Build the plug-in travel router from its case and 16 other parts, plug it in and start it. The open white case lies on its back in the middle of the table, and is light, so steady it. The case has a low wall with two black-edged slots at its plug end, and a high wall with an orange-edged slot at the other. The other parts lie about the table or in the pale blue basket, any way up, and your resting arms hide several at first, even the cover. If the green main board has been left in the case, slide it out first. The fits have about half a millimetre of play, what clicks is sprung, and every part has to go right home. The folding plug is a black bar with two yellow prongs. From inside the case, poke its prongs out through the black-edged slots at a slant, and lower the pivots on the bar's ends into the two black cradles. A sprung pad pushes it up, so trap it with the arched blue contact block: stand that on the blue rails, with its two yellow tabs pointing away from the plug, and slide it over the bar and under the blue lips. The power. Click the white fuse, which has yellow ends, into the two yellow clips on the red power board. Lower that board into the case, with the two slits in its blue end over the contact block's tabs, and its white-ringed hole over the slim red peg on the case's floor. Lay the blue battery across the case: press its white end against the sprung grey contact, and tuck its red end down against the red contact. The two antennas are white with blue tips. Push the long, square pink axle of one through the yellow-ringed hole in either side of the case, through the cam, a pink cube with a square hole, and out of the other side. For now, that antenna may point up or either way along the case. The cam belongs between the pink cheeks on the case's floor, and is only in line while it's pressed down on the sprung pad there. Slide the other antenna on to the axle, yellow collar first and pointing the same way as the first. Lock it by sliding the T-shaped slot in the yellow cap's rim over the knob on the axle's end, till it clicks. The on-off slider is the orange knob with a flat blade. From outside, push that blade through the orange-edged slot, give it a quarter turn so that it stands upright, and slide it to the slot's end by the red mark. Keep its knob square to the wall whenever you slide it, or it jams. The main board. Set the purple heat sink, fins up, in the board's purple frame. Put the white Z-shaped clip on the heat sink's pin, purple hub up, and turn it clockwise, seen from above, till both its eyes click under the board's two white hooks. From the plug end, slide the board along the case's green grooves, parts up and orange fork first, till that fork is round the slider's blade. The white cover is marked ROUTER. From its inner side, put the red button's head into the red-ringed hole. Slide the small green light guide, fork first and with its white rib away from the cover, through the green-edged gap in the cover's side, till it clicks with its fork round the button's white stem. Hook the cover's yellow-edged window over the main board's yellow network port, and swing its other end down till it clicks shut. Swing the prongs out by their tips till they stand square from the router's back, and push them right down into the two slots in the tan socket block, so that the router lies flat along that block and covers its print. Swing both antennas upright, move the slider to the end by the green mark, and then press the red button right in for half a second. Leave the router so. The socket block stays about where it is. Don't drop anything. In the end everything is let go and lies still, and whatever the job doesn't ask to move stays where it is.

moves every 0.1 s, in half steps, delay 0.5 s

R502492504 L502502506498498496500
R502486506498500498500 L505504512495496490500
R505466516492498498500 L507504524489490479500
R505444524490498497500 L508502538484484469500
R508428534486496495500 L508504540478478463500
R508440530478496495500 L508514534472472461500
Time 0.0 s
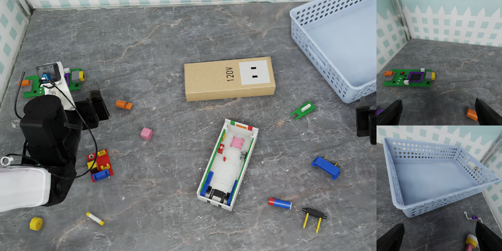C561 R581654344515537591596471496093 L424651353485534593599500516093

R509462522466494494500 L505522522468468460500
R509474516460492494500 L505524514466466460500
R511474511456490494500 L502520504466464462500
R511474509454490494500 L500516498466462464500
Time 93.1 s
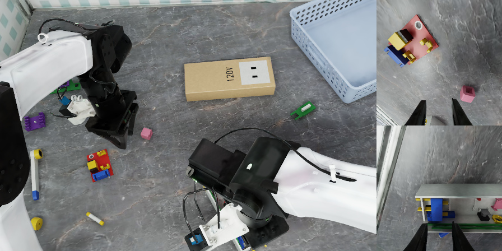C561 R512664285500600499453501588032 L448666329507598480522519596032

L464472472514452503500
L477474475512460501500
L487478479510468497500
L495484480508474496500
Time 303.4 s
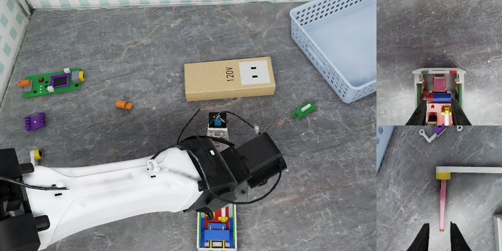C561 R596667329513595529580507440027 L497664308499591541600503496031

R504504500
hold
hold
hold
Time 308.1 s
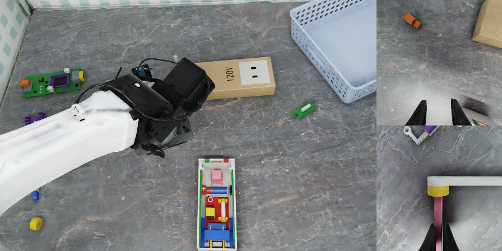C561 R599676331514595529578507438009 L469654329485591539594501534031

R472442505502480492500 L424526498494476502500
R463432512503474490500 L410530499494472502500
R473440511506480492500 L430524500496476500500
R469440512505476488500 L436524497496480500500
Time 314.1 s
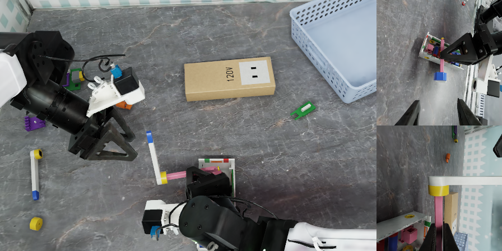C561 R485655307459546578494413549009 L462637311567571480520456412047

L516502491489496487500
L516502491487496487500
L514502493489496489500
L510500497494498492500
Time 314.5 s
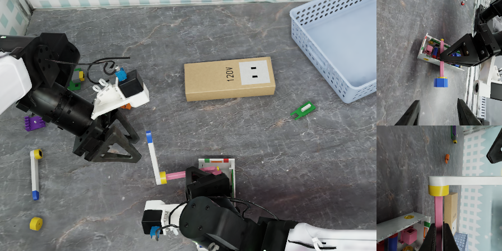C561 R485655307458546579495413548009 L463638311568571479518457412047

L506502498494498496500
L504502500
hold
hold
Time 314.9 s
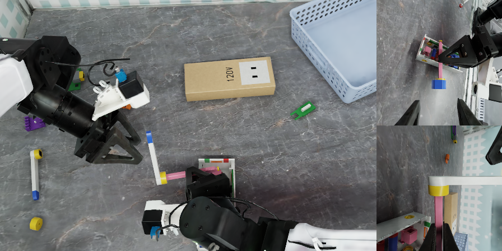C561 R485655307458546579495413548009 L464638311570568479518454413047

hold
hold
L502508498
L506512496
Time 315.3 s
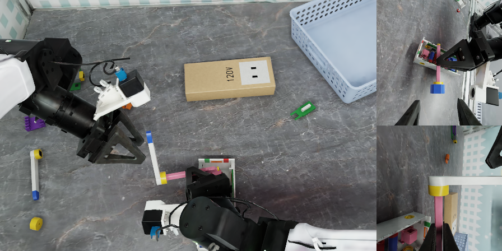C561 R485655307458546579495413548009 L465638310572566478518451414047

L510520493
L512520493
L512518497
L510508501
L510504503506500498500
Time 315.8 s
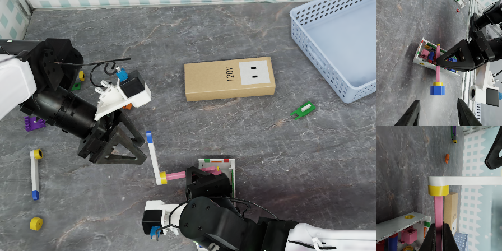C561 R485655307458546579495413548009 L465639310572565477518451415047

L510504503506500498500
L512506499
L510504499
L508500502
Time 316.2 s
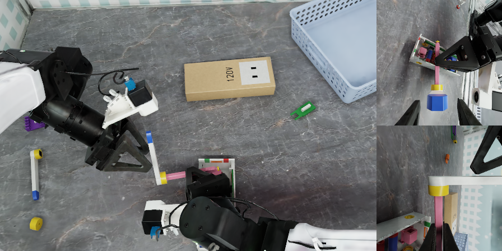C561 R485655307458546579495413548009 L467643308571566475517449416047

L508498504506498498500
L506496504
L504496502
L502492504506500500500
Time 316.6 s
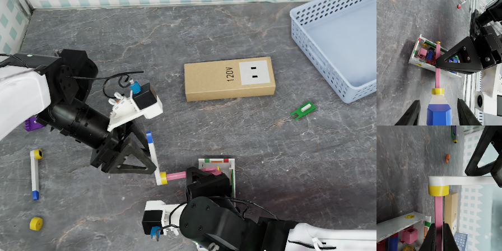C561 R485655307459546579495413548009 L469645308571565475517449415047

L500490502
L500490502
L500490502
L500490502
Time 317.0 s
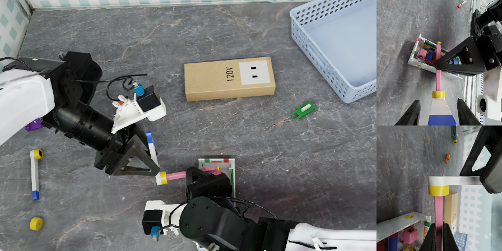C561 R485655307459546579495413548009 L470646308572565475517449415047

L500492502
L500494502
hold
hold
hold
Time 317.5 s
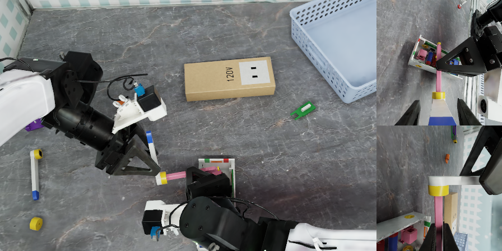C561 R485655307459546579495413548009 L470646308572565476517450415047

hold
L498500502502500500494
L498500502502500500494
L498500502500500500488
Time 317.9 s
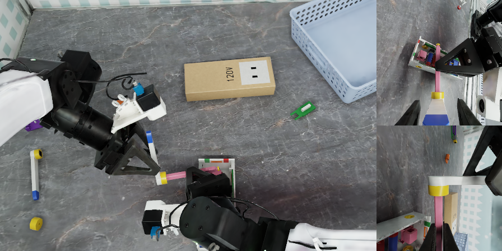C561 R485655307459546579495413548009 L470645308572565477517451415047

L498500502500500500488
L498500502500500500488
L500500500500500500488
L500500500500500500488
L500500500500500500488
L500500500500500500489
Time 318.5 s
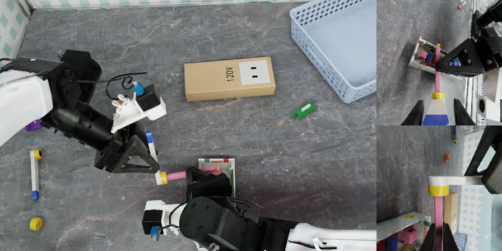C561 R485655307459546579495413548009 L470645308572565477517451414035

L500498498498500500491
L500498498498500500494
L500498498498500500494
L500498498498500500504
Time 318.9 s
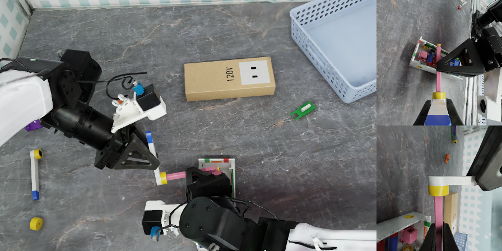C561 R485655307458546579495413548009 L470645308572566477517452414018

hold
hold
hold
hold
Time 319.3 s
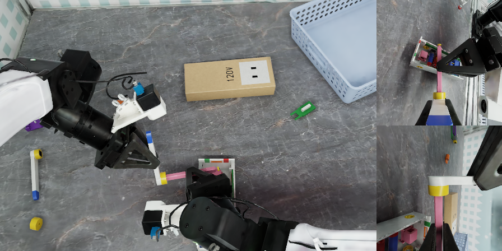C561 R485655307458546578495413548009 L470645308572566477517452414016

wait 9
R500502500500500500514
R500502500500500500511
R500502498500500500507
L502502506
L502502508
L502502508
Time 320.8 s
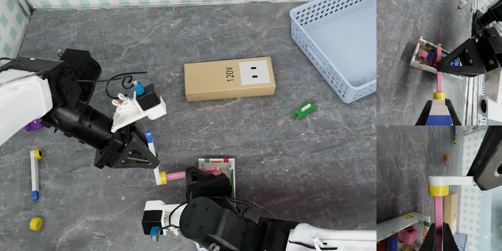C561 R485654307458546579495413548010 L470645308572566477517452414016

L500504508
L500504508
R504498492 L500502506
R507494486 L502502502
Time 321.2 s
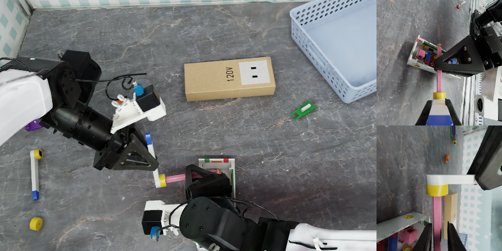C561 R485654307458546579495413548020 L470644307572566476517450415016

R511488477
R515482473
R515478473
R513482477
R513488483
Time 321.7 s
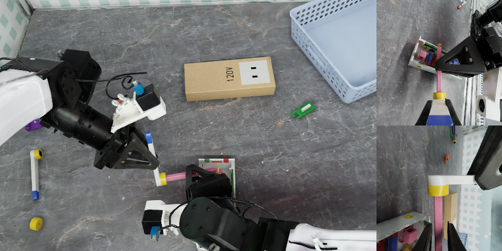C561 R485655307459546579495413548020 L470645308572566477517451414016

R513490485
R513490485
R511486483
R509488485
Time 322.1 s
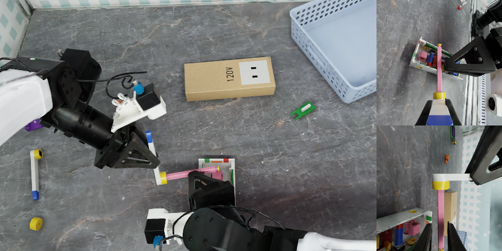C561 R487653303458545578495412548020 L470645308572566477517452414016

R509490489
R508496496
R506496498
R504496498
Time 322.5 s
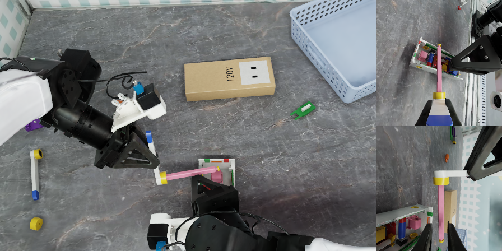C561 R488652300458546579495413548020 L470645308572566477517452414016

R504494498
R502494498
R500496498
hold
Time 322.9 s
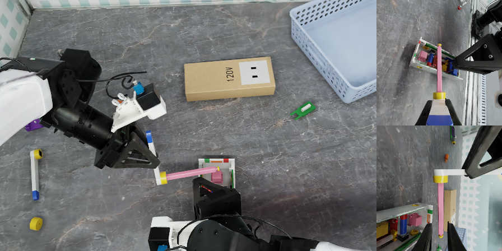C561 R489651299458546579495413548020 L470645308572566477517452414016

hold
hold
R500500500498500500494 L490498503502500506500
R500500500498500500494 L480494505505498510500
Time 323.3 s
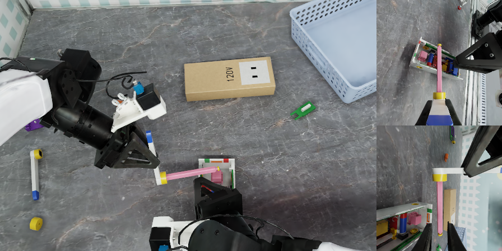C561 R489650299459546579495412548020 L470645308572566477517452414016

R498482502500500498490 L460484506511500523500
R494462506500500498492 L442476509516502537500
R490432509500498498494 L433466512524504543500
R489406511500496498495 L427464512526506543500
R493408510498496496500 L428472506524508541500
R499416510495492486500 L426482506524512539500
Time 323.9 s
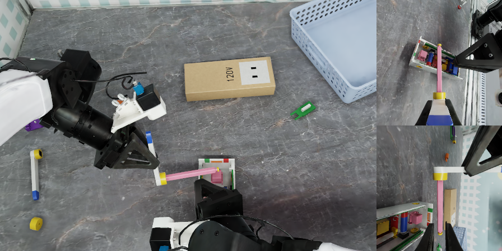C561 R490651299459546579495413549012 L470645308571566477518451414016

R503428510493488478500 L424486506528516537500
R504442508493486476500 L430486508528516531500
R505450512490480468504 L436500509533522520500
R505456516488472461500 L445516511537530512500
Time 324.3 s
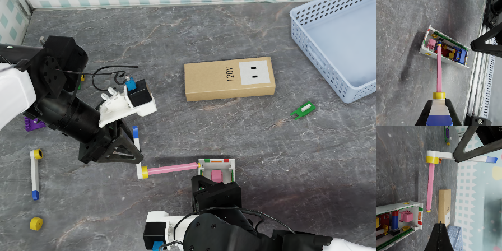C561 R488640299458545579496412548000 L462641310559579483525462411016

R503472522484466457500 L464540510538534498500
R503494520481460453500 L485558513537536486500
R505530514477456449500 L509560518537534476500
R505552510473452449500 L525554527538530466500
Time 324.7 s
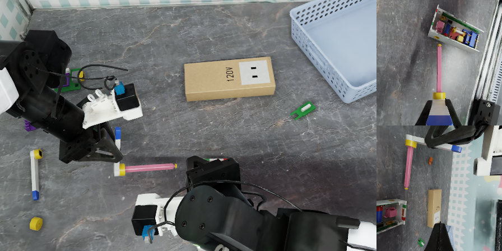C561 R488626301458548577491413549000 L453640310548587488525474407016

R506562508471450453500 L538544528534524468500
R506562506470448462500 L544538528529518474500
R506576504470446468500 L537524526523512483500
R504590502469444474500 L531514522519508489500
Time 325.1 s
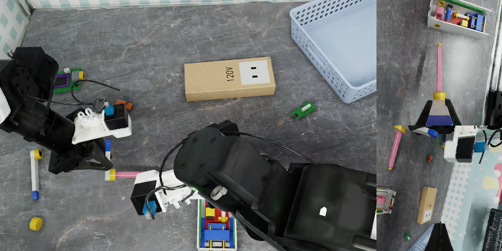C561 R490617307458558570473418551000 L448648309548587491512483402016

R500600496473450481500 L519504519514504495500
R498606492475456487500 L511500515510502497500
R495610488479462491500 L505498512506502498500
R490608495484470497500 L503498510
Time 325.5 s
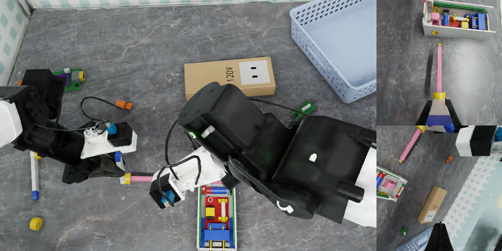C561 R493624311461574555448433553000 L453657309559580495501493400016

R486600499488476501500 L502498508
R484588501492480502500 L502498508
R484572503494484504500 L502498508
R484546503494486504500 L502498506
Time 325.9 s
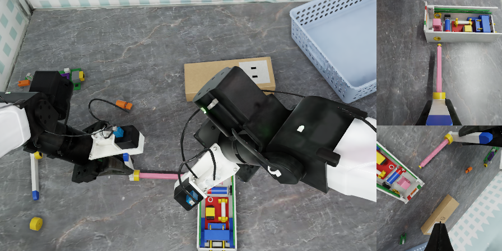C561 R496638312461583539433445550000 L456658311561579497498498400016

R488542501494488504500 L500498506
R490540499494490504500 L500498504
R496548496494490502500 L500498504
R498548494492492500500 L500496504
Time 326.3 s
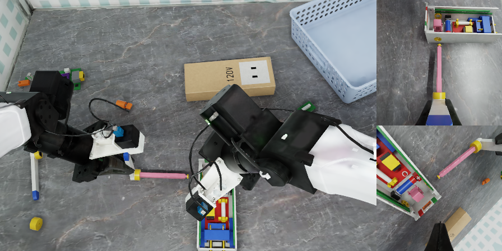C561 R496652312461586531427450547000 L456658311562578497498498400016

R498542496494492500500 L500496504
R496538496494492500500 L500496502
R498538496494492500500
R500540494492492500500
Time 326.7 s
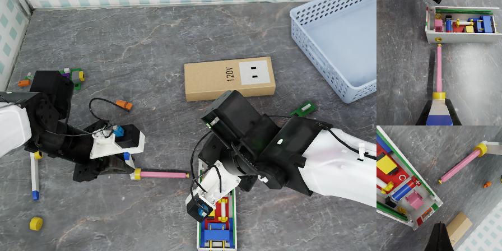C561 R495656313458586531427448545000 L456658311562578498498498400016

R500538494492492498500
R500530494492492498500
R498524494492492498500
R500522494492494500500
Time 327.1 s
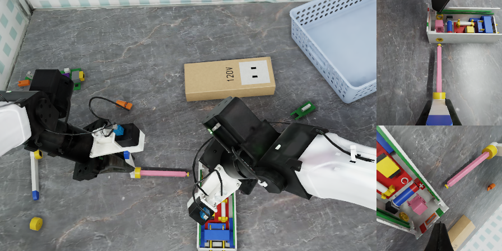C561 R495660313458585531427448544000 L456658312562578498498499400016

R500522494492494500500
R500522494492494498500
R502520492494494498500
R500514492496496498500
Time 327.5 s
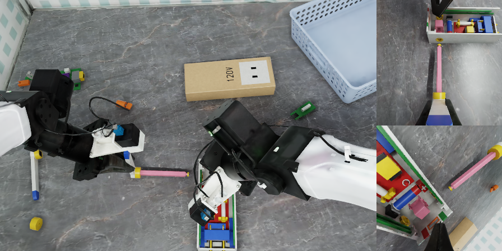C561 R495662313458586530427448544000 L456658312562578498498499400016

R500506494
R500502498
hold
hold
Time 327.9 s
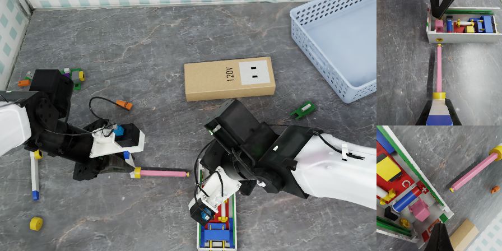C561 R495664313457586528426449544000 L456658312562578498498499400016

R502506500
R504510502
R506520502
R506524504
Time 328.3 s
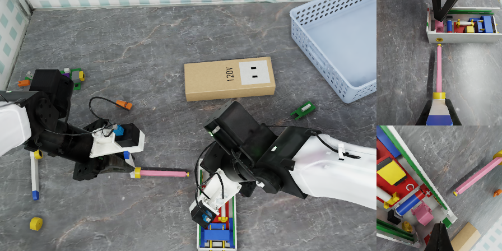C561 R495665312457586526426450544000 L456658312562578498498499400016

R504524504
R500518506
R498514504
R500512504
R506518498498502498500
R512520493496502494500
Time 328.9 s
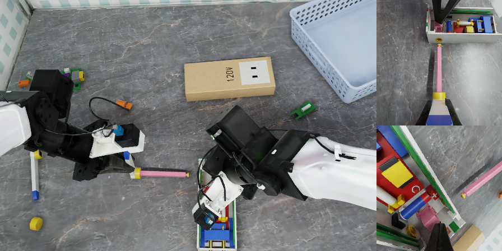C561 R496669311458587526425451544000 L456658312562578498498499400016

R514520493494502492500
R516520491494502492500
R517522489493502490500
R515520489494502492500
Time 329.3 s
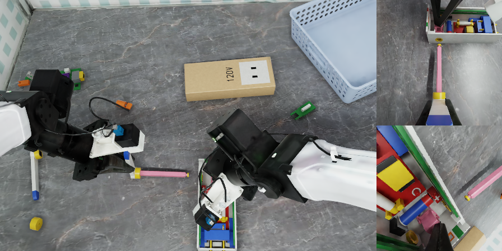C561 R496670312457586527426449544000 L456658312562578498498499400016

R516520491494502492500
R516520491494502492500
R516518491494502492500
R516518491496502492500
R516518491496502492500
R516518491496502492500
R514516491496502492500
R514514491496502492500
R514512491496502494500
R514512491496502494500
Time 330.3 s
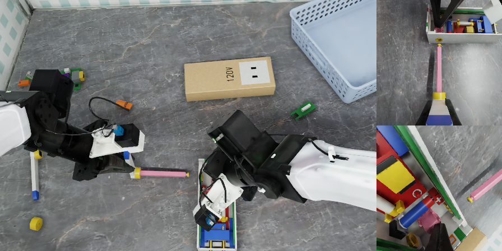C561 R496671312457586526426449544000 L456658312562578498498499400016

R514512491496502494500
R514512493496502494500
R512512491496500494500
R512512491496500494500
R512512491496500494500
R512510491496500494500
R512510491496500494500
R512510491496500494500
R512510491496500494500
R512510491496500494500
R512510491496500494500 L502504498500498500500
R512510491496500494500 L504508496500496500500
R512510491496500494500 L508512494500492500500
R512510491496500494500 L507520490500490500500
R512510491496500494500 L507524488498488500500
R512510491496500494500 L506522494498490500500
R512510491496500494500 L506518498498490500500
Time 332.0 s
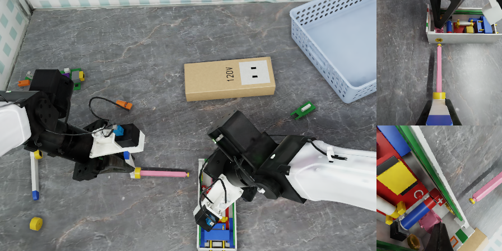C561 R496672312457586526425450544000 L456657312562578498498500400016

R512510491496500494500 L506518498498490500500
R512510491496500494500 L504516498498492502500
R512510491496500494500 L504514498498494502500
R512510491496500494500 L500512500
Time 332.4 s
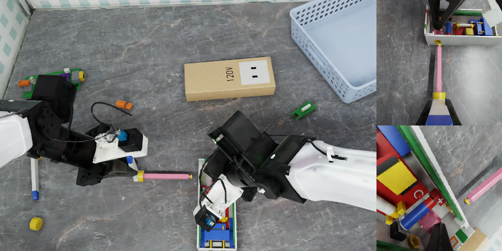C561 R496672312457586526425450544000 L458659310562578500500500400016

R512510491496500494500 L498512500
R512510491496500494500 L496514498
R512510491496500494500 L496514498
R512510491496500494500 L496512498
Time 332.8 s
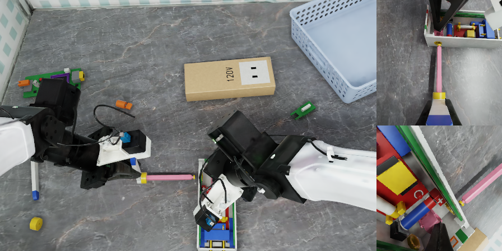C561 R496672312457586526425450544000 L459659309563578501503500400016

R512510491496500494500 L496508500
R512510491496500494500 L496504500
R512510491496500494500 L496504500
R512510491496500494500 L498504498
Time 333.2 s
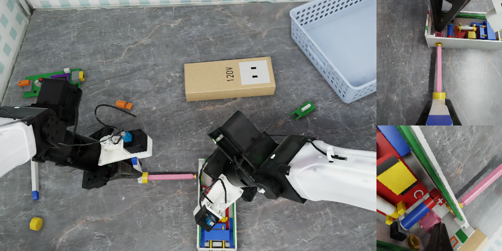C561 R496672312457586526425450544000 L459660310563578502504499400016

R512510491496500494500
R512510491496500494500
R512510491496500494500
R512510491496500494500
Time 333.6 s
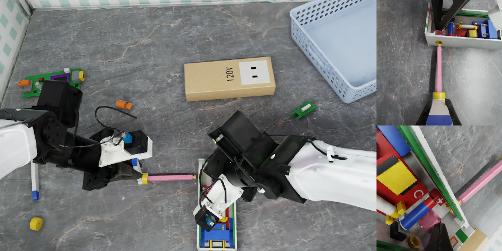C561 R496672312457586526425450544000 L459661309562578502505499400016

R512510491496500494500
R512510491496500494500
R512510491496500494500
R512510491496500494500
R512510491496500494500
R512510491496500494500 L500500502
R512510491496500494500
R512510491496500494500
R512510491496500494500 L502500504
R512510491496500494500 L504500502
R512510491496500494500 L504500502
R512510491496500494500 L504500502
R512510491496500494500
R512510491496500494500
R512510491496500494500
R512510491496500494500
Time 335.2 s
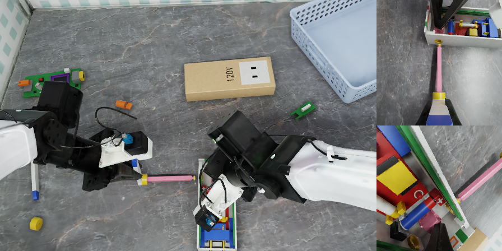C561 R496672312457586526425450544000 L459661309562579502505499400016

R512510491496500494500
R512510491496500494500
R512510491496500494500
R512510491496500494500
R512510491496500494500
R512510491496500494500
R512510491496500494500
R512510491496500494500
R512510491496500494500
R512510491496500494500
R512510491496500494500
R512510491496500494500
R512510491496500494500
R512510491496500494500
R512510491496500494500
R512510491496500494500
R512510491496500494500
R512510491496500494500
R512510491496500494500 L500498502502500500500
R512510491496500494500
R512510491496500494500 L502498502
R512510491496500494500 L502498502504500500500
R512510491496500494500 L504498502
R512510491496500494500
R512510491496500494500
R512510491496500494500
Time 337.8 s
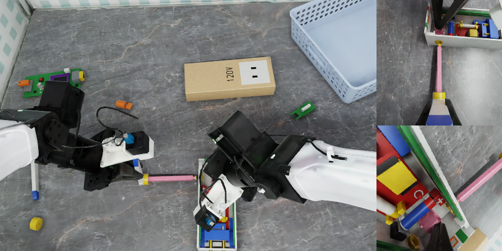C561 R496672312457586526425450544000 L460661309562578502505499400016

R512510491496500494500
R512510491496500494500
R512510491496500494500 L500498496
R512510491496500494500 L500500496
